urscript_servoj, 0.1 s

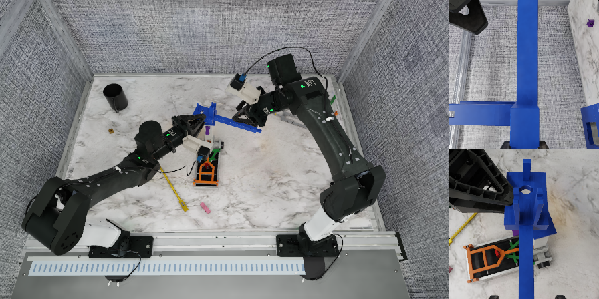R joints 21 95 100 -63 -37 -38, 330 -71 286, 20 71 -68, 95 -32 -6, 37. L joints -31 80 38 40 18 91, 341 39 242, 66 -75 -5, -3 4 -100, 17. Camera -144 -15 923, 48 -2 -87, -1 -100 2
servoj([0.3636, 1.6506, 1.7489, -1.0970, -0.6448, -0.6653]) # right
rq_move(152) # right
servoj([-0.5347, 1.4023, 0.6568, 0.6897, 0.3066, 1.5890]) # left
rq_move(208) # left

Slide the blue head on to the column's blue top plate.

servoj([0.4129, 1.6792, 1.7083, -0.9950, -0.6192, -0.6104]) # right
rq_move(155) # right
servoj([-0.5352, 1.3997, 0.6572, 0.6843, 0.3011, 1.5884]) # left
rq_move(255) # left
